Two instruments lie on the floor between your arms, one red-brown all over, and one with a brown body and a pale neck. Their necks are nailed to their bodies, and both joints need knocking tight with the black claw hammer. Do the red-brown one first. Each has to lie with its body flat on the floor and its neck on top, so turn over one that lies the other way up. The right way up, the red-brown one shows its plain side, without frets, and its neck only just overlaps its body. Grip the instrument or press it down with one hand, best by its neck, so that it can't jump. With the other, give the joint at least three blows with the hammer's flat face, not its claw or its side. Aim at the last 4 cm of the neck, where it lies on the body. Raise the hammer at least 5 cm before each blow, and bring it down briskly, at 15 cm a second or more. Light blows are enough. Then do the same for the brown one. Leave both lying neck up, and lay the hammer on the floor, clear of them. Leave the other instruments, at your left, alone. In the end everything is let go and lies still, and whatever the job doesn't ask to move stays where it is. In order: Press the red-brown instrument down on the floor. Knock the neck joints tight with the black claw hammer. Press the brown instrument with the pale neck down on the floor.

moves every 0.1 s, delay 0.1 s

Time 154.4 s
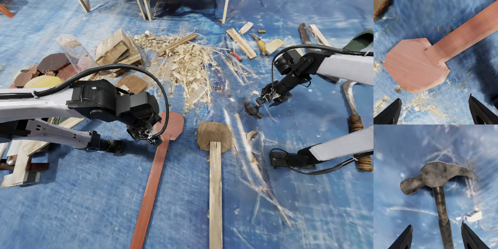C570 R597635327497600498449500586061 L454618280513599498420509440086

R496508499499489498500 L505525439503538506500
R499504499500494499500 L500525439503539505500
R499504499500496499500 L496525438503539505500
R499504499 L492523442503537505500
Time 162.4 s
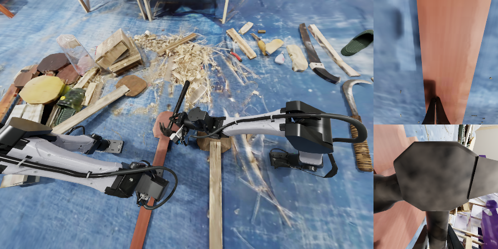C570 R469633303412537530466407515022 L453647238503600497402504521000

R477418491503498521490 L488509507503500505500
R477416492503498521490 L488509508503500505500
R477417491503497521490 L488510508503500505500
R477417491503497521490 L488509508503500505500
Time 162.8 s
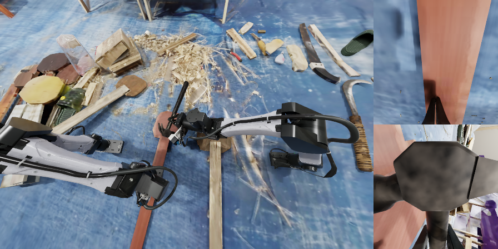C570 R468631303412536531467407515022 L453647238503600497402504521000

R480423491503497519490 L488509508503500505500
R487438492502498515490 L488509508503500505500
R494453495501498510490 L488510507503500505500
R498465499501499507490 L488509507503500505500
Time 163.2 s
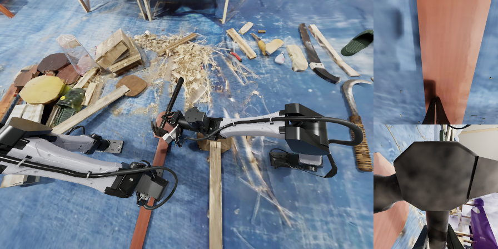C570 R463620301408524530479403513022 L453647238503600497402504521000

R499473502501499505490 L488509508503500505500
R500483502501500503490 L488509508503500505500
R501493502 L488510508503500505500
R501501502 L488509507503500505500
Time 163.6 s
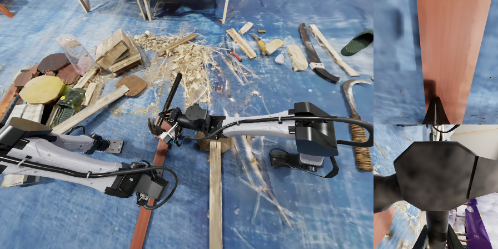C570 R462612301406519530484402512022 L453647238503600497402504521000

R501505502 L488509507503500505500
R501505501 L488509508503500505500
R500505501 L488509508503500505500
R500505501 L488509508503500505500
R500504500 L488509508503500505500
R500504500 L488509508503500505500
R500504500 L488509507503500505500
R500504500 L488509507503500505500
R500504500 L488509508503499505500
R500504499 L490511506503500505500
R500503499 L492514504503500505500
R501503498 L492513504503500505500
R501502498 L492513504503500505500
R501531499 L492513504503500505500
R501559499 L492513504503500505500
R502593498499500497490 L492513504503500505500
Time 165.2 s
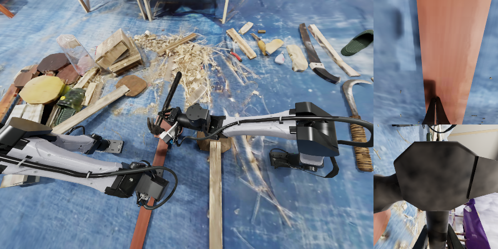C570 R461607301405509530494401509022 L453647238503600497402504521000

R505636497497500488490 L492513504503500505500
R509602496495500483490 L492513504503500505500
R511542496496500484490 L492513504503500505500
R508471497498500493490 L492513504503500505500
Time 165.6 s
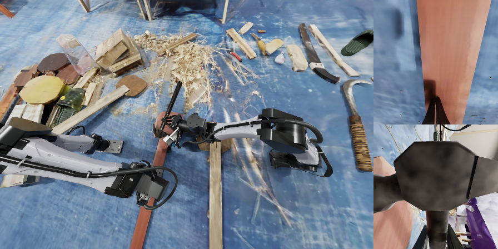C570 R461631301406517530486402512022 L453647238503600497402504521000

R504434497 L492513504503500505500
R502430497503499505490 L492513504503500505500
R499436498504499508490 L492513504503500505500
R498486499503500506490 L492513504503500505500
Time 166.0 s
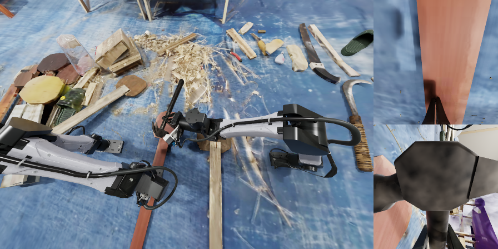C570 R463620301407523530480403514022 L453647238503600497402504521000

R499538498 L492513504503500505500
R500582498 L492513504503500505500
R503624497498500491490 L492513504503500505500
R506594496497499484490 L492513504503500505500
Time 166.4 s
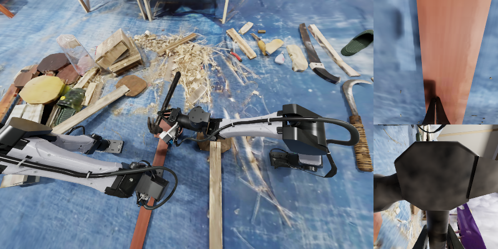C570 R460614301405505530497400509022 L453647238504600497402504521000

R509537495497499484490 L492513504503500505500
R507468496499499494490 L492513504503500505500
R504434496 L492513504503500505500
R502432497503499504490 L492513504503500505500
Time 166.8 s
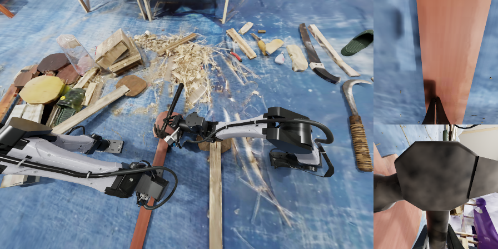C570 R463628301408525529478404515022 L453647238504600497402504521000

R499439498503500506490 L492513504503500505500
R498489498503500505490 L492513504503500505500
R499538498 L492513504503500505500
R501582497 L492513504503500505500
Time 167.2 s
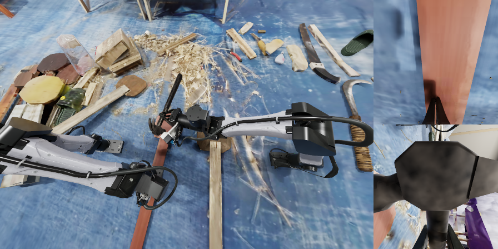C570 R462612301406514530489401511022 L453647238504600497402504521000

R504626497498500490490 L492513504503500505500
R507597496496500484490 L492513504503500505500
R510541495496500484490 L492513504503500505500
R508472495499499493490 L492513504503500505500
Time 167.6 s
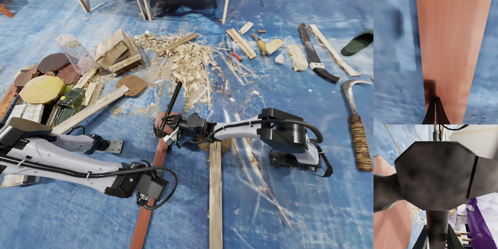C570 R461631301406517530487402512022 L453647238504600497402504521000

R504434495 L492513504503500505500
R501431496503499504490 L492513504503500505500
R499438497503499506490 L492513504503500505500
R498488498503499505490 L492513504503499505500
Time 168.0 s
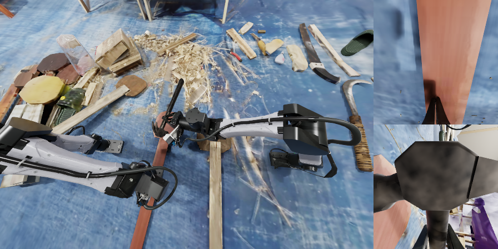C570 R463617301407522530481403514022 L453647238504600497402504521000

R499538497502499502490 L492513504503499505500
R500582497 L492513504503500505500
R503626496498500491490 L492513504503500505500
R506596495497500484490 L492513504503499505500
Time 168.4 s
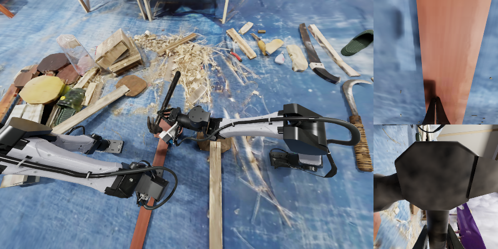C570 R460617302405505530498400508022 L453647238504600497402504521000

R510540494496500484490 L492513504503499505500
R508470495499500493490 L492513504503499505500
R504434495 L492513504503499505500
R502432496503499504490 L492504504503499505500
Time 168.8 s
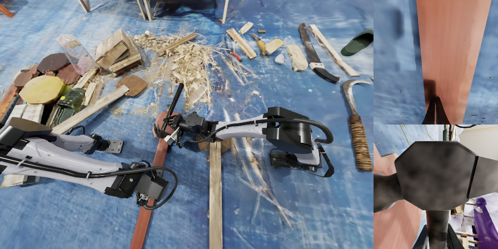C570 R463630301408525530479403515022 L453647238504600497402504521000

R499439497503499506490 L492494504503499505500
R511461494502497505490 L495480503503498504500
R525482491501495501490 L499467502502496502500
R547496487501492498490 L519458494498490496500
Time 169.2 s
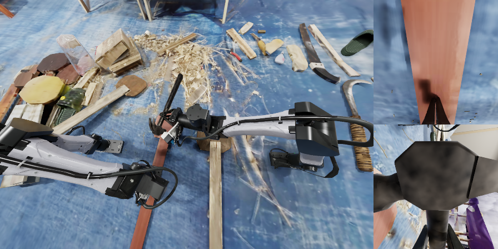C570 R465611300406519528484402513022 L450645240496600501402496521000

R561505484500490496490 L533455489496484491500
R573507485500488495490 L549464486493473488500
R578505485500487496490 L558476486491463488500
R580504480500485497490 L566486488489456489500
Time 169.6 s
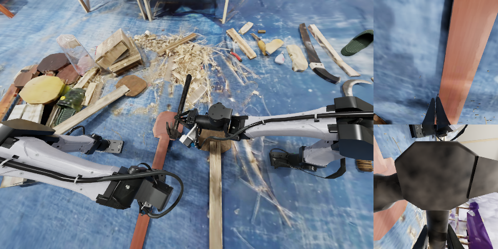C570 R483611296405522520480403512022 L461637235506600497400506507000

R579505475500484497490 L571487488487451488500
R575509472499483496490 L574486488484450488500
R570513471499483495490 L574485489482449488500
R559517474498484494490 L575485492479449489500
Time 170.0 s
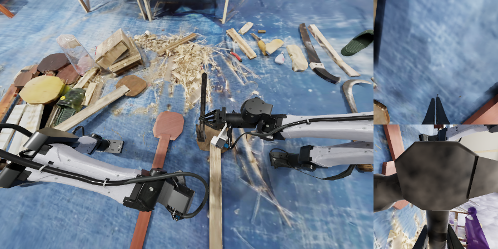C570 R509606291403522509479403510022 L484638230522597491408517463000

R549520476498486494490 L574485494477449490500
R530522481498489495490 L572484495476452490500
R516524484498492495490 L569483496476454491500
R508526488497494494490 L559483498478460492500
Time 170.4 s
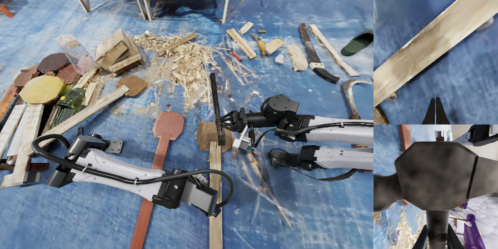C570 R522604287402522500478403507022 L509638227539591486438515423000

R507527491497496494490 L550483499480466493500
R507527493497497494490 L531482502486476495500
R507526493497498494490 L517481504491485497500
R506522495497498495490 L509480504494491498500
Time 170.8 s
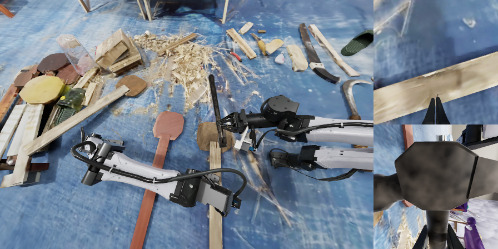C570 R523607285403524497476403507022 L522639225547587485464503407000

R503515497498499496490 L507480504496494498500
R501510499499499497490 L505483506497495498500
R500508500 L504486506498496498500
R500507500 L503487505498497498500
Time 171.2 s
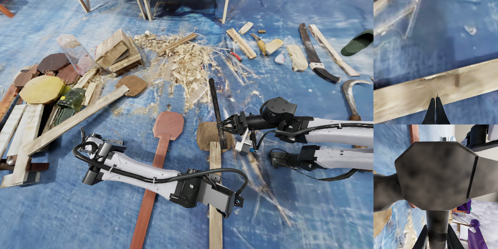C570 R524609284403526496474404507022 L523638225549586485468501405000

R500505500 L503487503
R500503500 L502487500
L501488499
L500491499
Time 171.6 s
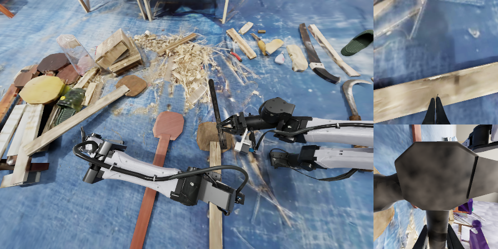C570 R524610285404527495473404508022 L524637226549586485470501405000

L500491499
L500492499
L500492499
L500492499
L500493499
L499497499
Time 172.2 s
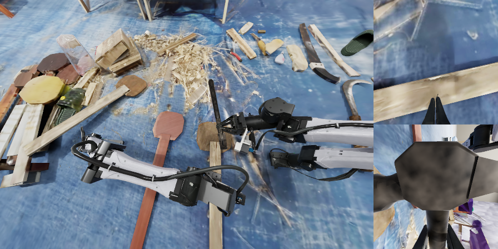C570 R524610285404527495473404508022 L524635226550585484470501405000

hold
L499502500
L499503500
L499503500
L499503500
L499503500
L499503500
L499503500
L499503500
R500501502 L499508500
R500502503 L499514500
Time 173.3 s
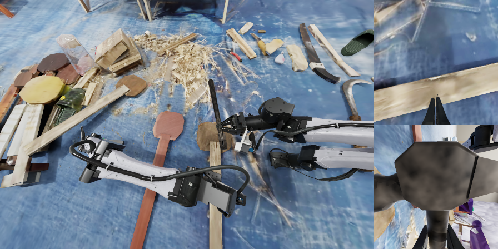C570 R524610285404527495473404508022 L524634226551585484470501405000

R500503503 L499523500
R501501504 L498529500
R500499502 L498532500
R500497501 L496534501
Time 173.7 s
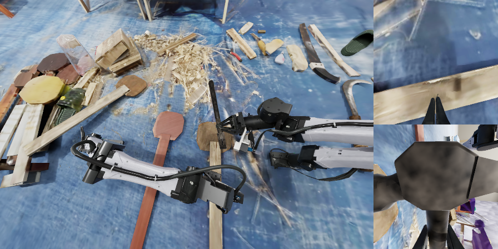C570 R524612285404529496471405509022 L525640226552584484470501405000

R500496500 L497531500
R500496500 L496530501501500503500
R500496500 L497523500
R499497500 L496522501501500503500
